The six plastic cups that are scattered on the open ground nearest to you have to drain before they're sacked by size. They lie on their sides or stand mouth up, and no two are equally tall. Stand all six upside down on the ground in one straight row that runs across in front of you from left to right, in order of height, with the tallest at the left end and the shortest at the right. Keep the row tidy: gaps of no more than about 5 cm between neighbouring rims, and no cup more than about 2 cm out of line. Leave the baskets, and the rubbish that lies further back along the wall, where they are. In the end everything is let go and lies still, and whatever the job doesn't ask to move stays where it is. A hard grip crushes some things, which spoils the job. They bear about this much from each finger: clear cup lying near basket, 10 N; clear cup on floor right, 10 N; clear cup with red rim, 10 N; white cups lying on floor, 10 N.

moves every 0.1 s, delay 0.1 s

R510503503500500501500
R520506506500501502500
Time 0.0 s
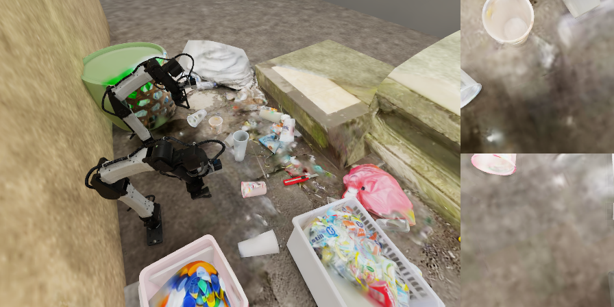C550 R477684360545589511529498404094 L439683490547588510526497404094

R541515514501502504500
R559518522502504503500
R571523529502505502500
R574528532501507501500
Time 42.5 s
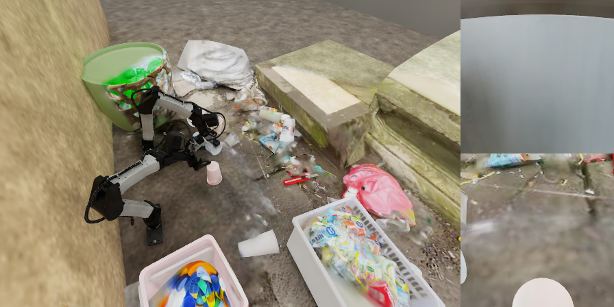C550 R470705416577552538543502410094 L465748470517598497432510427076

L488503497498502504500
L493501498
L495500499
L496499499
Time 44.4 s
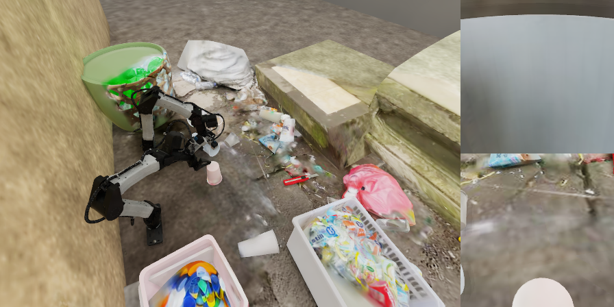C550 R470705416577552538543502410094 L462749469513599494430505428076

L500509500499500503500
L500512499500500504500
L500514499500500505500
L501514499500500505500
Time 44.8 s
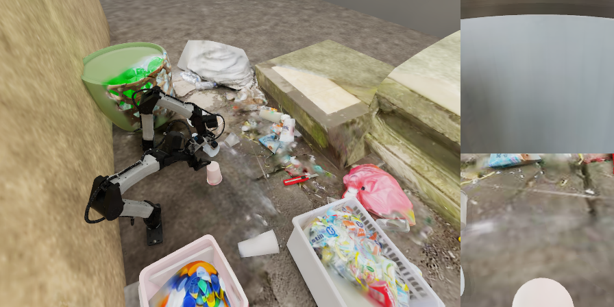C550 R470705416577552538543502410094 L461751469511599493430503428076

L502513500500500504500
L504511500500500503500
L504510500500500503500
L505510500
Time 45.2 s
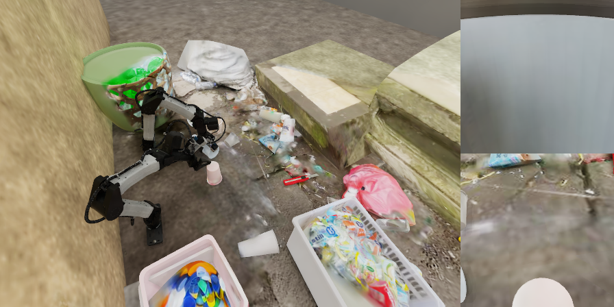C550 R470705416577552538543502410094 L460754469507600493430499428076

L506510500500500503500
L500500500500500500500
hold
hold
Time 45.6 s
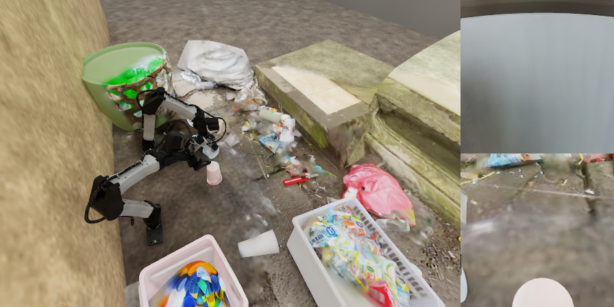C550 R470705416577552538543502410094 L460754469505600493430498428076

hold
L499500500500500500519
L500500500500500500519
L502499500500500499511
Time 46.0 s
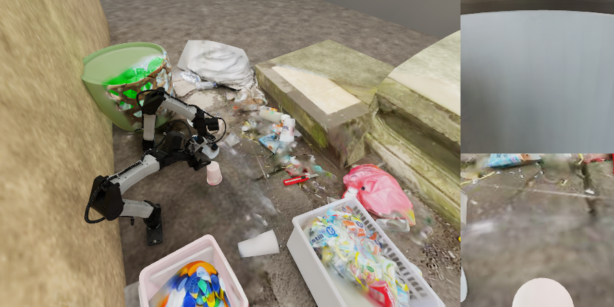C550 R470705416577552538543502410094 L459755469505600492430498428088

L503498500
L503498500
L503498500
L503492501
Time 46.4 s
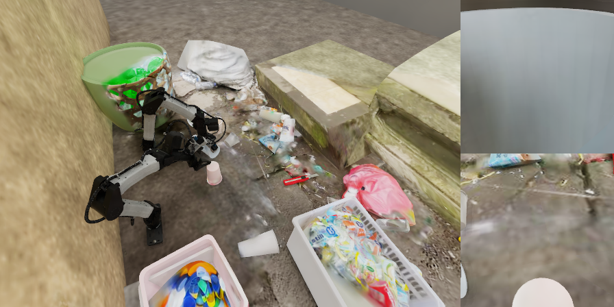C550 R470705416577552538543502410094 L459755469504600492430498428094

L503486501
L499483505496500494500
L495480509492500490500
L490487514490500488500
L491497513491501487500
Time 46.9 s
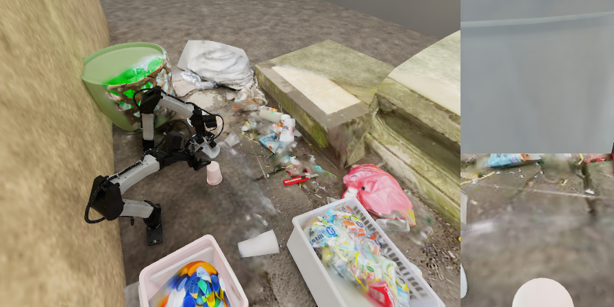C550 R470705416577552538543502410094 L456752471508599488432497427094

L496504509492503488500
L502505506494504488500
L507502506495504488500
L509500505497503489500
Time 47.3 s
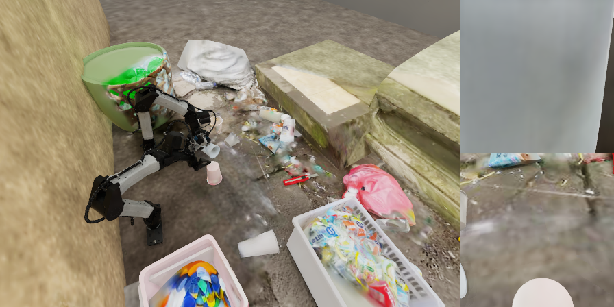C550 R470705416577552538543502410094 L450754475514597480432494427094

L509499505498503490500
L509498504498502491500
L508500504498502492500
L508501504499501492500
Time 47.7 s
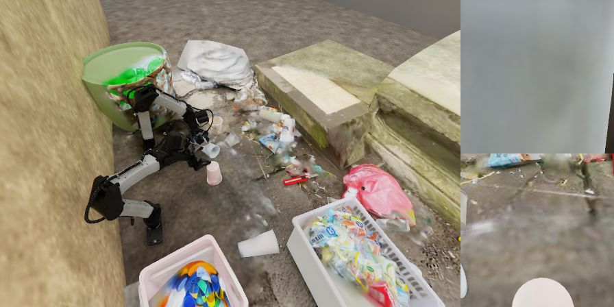C550 R470705416577552538543502410094 L449756476518595476431495428094

L508500503500501493500
L509498502500501494500
L511496502500501494500
L511495502500501495500
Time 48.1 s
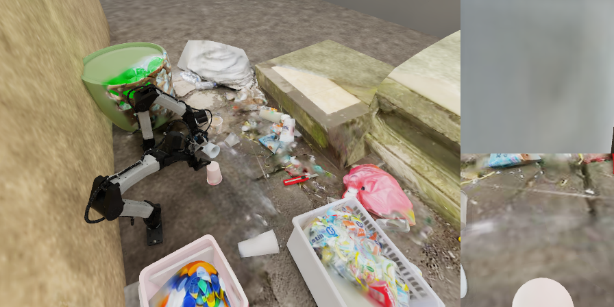C550 R470705416577552538543502410094 L449757477520595475431495428094

L509496501501501495500
L509496501501501496500
L509496502501500496500
L509496501501500496500
L509496501501500496500
L509496501501500496500
L509496501501500496500
L509496501501500496500
L508496501500500496500
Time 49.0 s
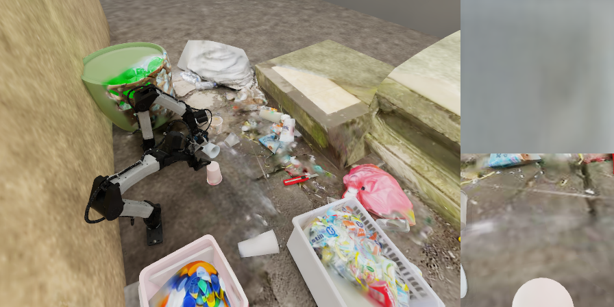C550 R470705416577552538543502410094 L450757477521595475430496428094

L506496501
L504497501
L503497500
L502498500
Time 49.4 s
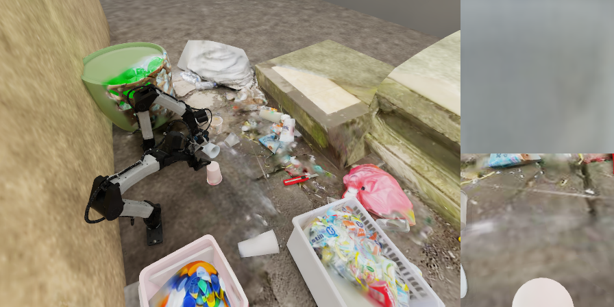C550 R470705416577552538543502410094 L451757477523594475430498428094

L502498500
L502498500
L502498500
L502498500
L502498500
L502498500
L501498500
L501498501
L501498501
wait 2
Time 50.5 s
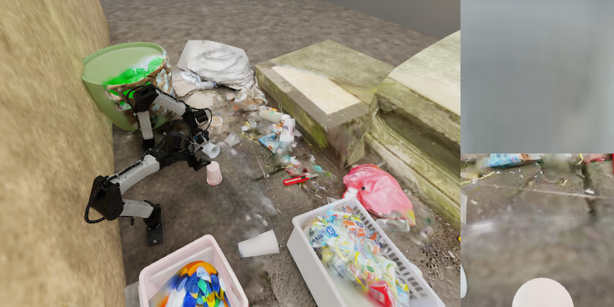C550 R470705416577552538543502410094 L451757477523594475430498428094

L501499501501500500495
L501499501501500500495
L501499501501500500495
L502499501501500500495
L502499501501500500495
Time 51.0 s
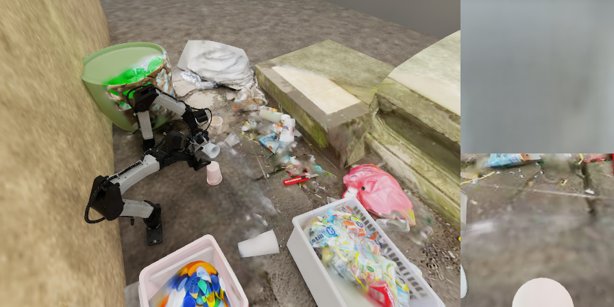C550 R470705416577552538543502410094 L451757477523594475430498428088

L502499501501500500495
L502499502501500500495
L502499502501500500495
L502499502501500500495
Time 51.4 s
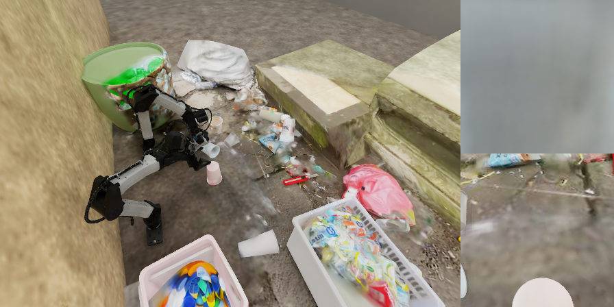C550 R470705416577552538543502410094 L451757477523594475430498428080

L502500502501500500495
L502499502501500500495
L502500502501500500495
L501500501501500500495
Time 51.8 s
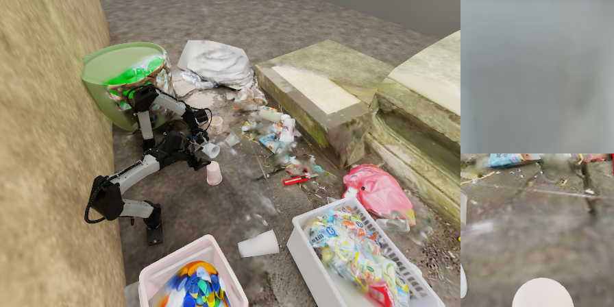C550 R470705416577552538543502410094 L451756477524594475430498428073

L501500501501500500495
L501500502501500500495
L501500502501500500495
L501500502501500500495
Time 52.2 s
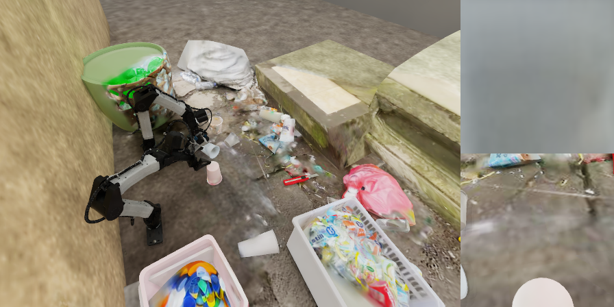C550 R470705416577552538543502410094 L451756477524594475430498428066

L501500501501500500495
L501500502501500500495
L501500502501500500495
L501500502501500500495
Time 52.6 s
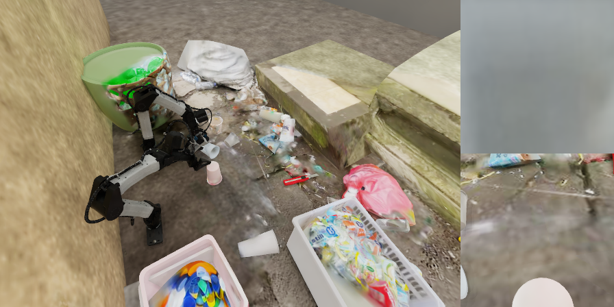C550 R470705416577552538543502410094 L451756477524594475430498428063

L501500501501500500509
hold
hold
L501500502
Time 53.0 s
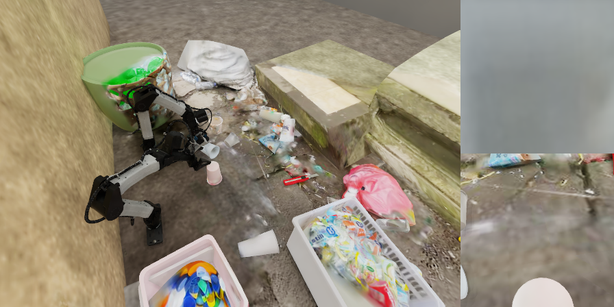C550 R470705416577552538543502410094 L451756477524594475430498428063

L501494502502500498500
L501488502502500496500
L496475503507499498500
L490465504511499501500
L475460505516499512500
L463459504519498521500
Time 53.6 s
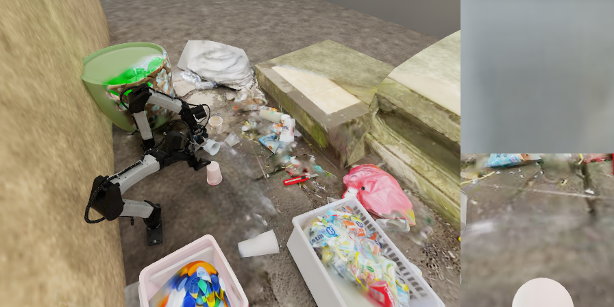C550 R470705416577552538543502410094 L452749478529594480430506429063

L448463507522497529500
L436467510525496534500
L429470516530496535500
L428470520533498535500
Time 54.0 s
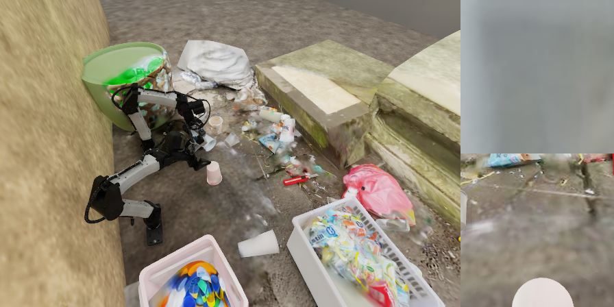C550 R470705416577552538543502410094 L445733479513599502427511432063

L432471525537500533500
L438470530539502530500
L449471533542505527500
L457471534544508524500
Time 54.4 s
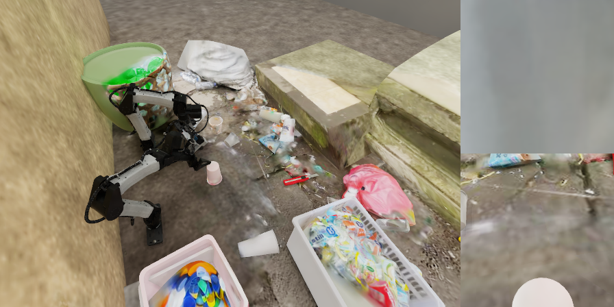C550 R470705416577552538543502410094 L431725483489594532422512438063

L468477534545511522500
L475484533546513521500
L483492529544515518500
L491497526543517517500
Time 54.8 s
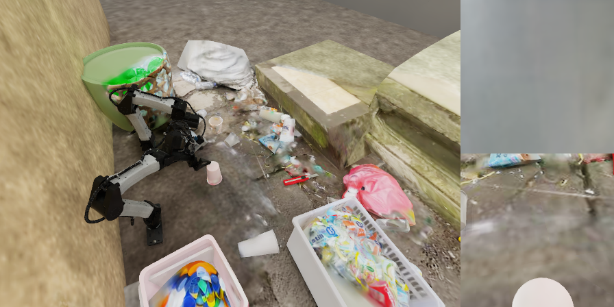C550 R470705416577552538543502410094 L425721489482574565414520454063

L497501520539518514500
L503503517535519511500
L507504512529517509500
L508505509524514509500
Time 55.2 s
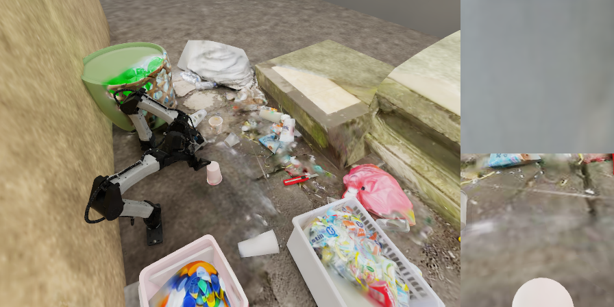C550 R470705416577552538543502410094 L423723493486548586405518474063

L507504507518510509500
L504503505514508509500
L501499505511506507500
L499497504509505507500
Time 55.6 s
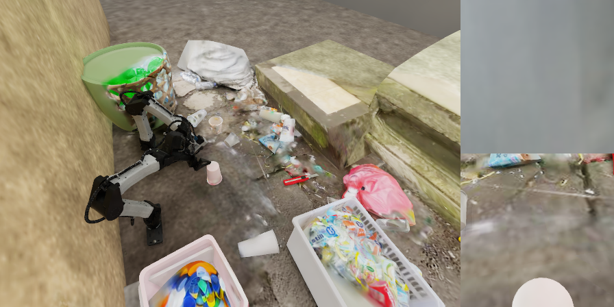C550 R470705416577552538543502410094 L425726494490538592403516482063

L498497504509505507500
L498497504508504507500
L497497504508504507500
L497497504508504507500
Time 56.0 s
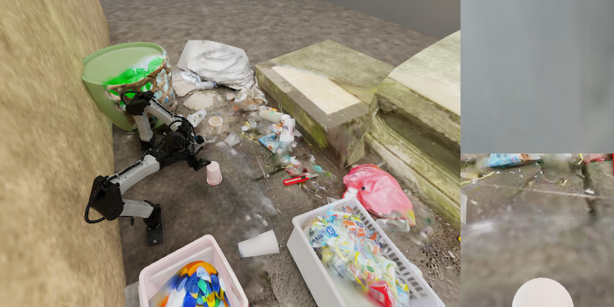C550 R470705416577552538543502410094 L425726494490537592403516483063

L497497504508504506500
L497497503508504507500
L500498503509505508500
L502500503510505509500
L504501503510506510500
L506500503510506510500
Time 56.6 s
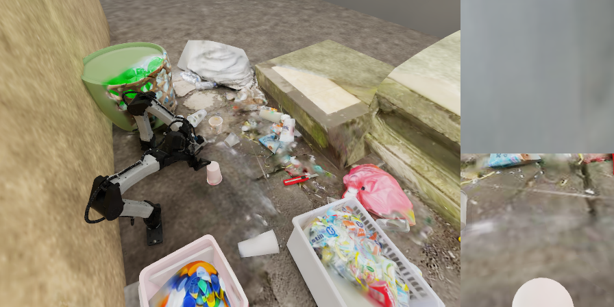C550 R470705416577552538543502410094 L426727494490535593402515484063

L500500500500500500500
L500500500500500500500
hold
hold
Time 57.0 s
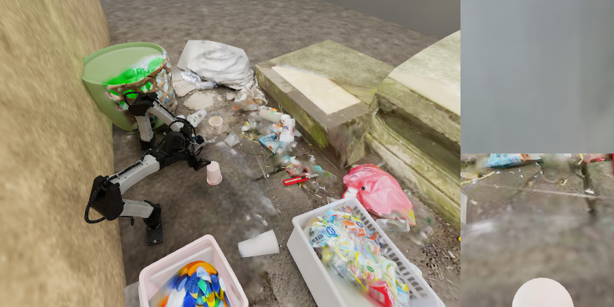C550 R470705416577552538543502410094 L426727494491534594402515485063

hold
L500503500501500503500
L502505500501500505500
L503507500502500506500
L504509500502500508500
L503511500502500508500
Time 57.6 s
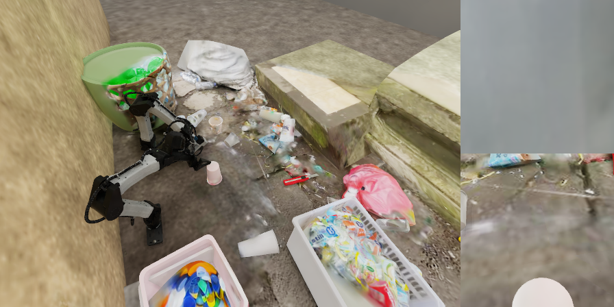C550 R470705416577552538543502410094 L428727494491534594402514485063

L500500500500500500500
L500500500500500500500
hold
hold
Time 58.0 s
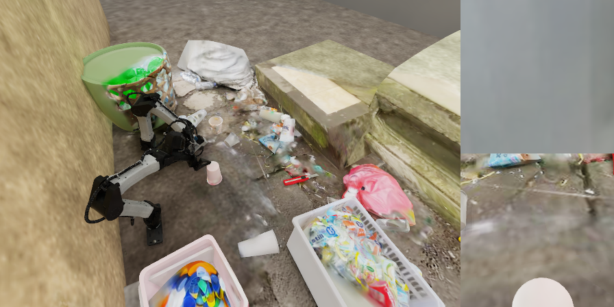C550 R470705416577552538543502410094 L429727494491533594402513486063

hold
L496499501
L494498502500500500500
L491497503500499499500
L489496503
L486496504
